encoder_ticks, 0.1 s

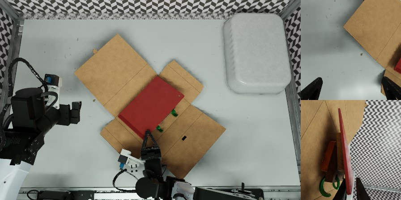R joints 79 114 34 59 70 -72, 227 7 72, 98 13 -13, 12 6 99, 14. L joints -4 70 57 -40 1 2, 323 275 167, 58 -8 -81, -13 -99 0, 91. Camera 155 7 851, 25 -1 -97, -1 -100 1
2944,3348,2433,2723,2839,1224,14,2000,2839,2692,1590,2059,2075,91

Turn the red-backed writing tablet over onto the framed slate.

2944,3347,2431,2706,2834,1235,13,2000,2839,2692,1590,2059,2075,92
